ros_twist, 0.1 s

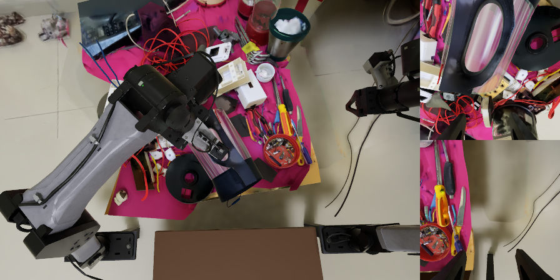R 367 -365 189, 29 2 -96, 8 -100 0, 59. L 296 103 225, 17 -11 -98, -75 63 -20, 51. Camera 113 63 730, 29 -2 -96, -3 -100 1

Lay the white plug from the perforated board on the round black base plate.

right_twist: {linear: {x: 0.000, y: 0.000, z: 0.000}, angular: {x: 0.00, y: 0.00, z: 0.00}}
right_gripper: {position: 0.060}
left_twist: {linear: {x: 0.095, y: 0.189, z: -0.030}, angular: {x: 0.15, y: -0.01, z: 1.25}}
left_gripper: {position: 0.052}
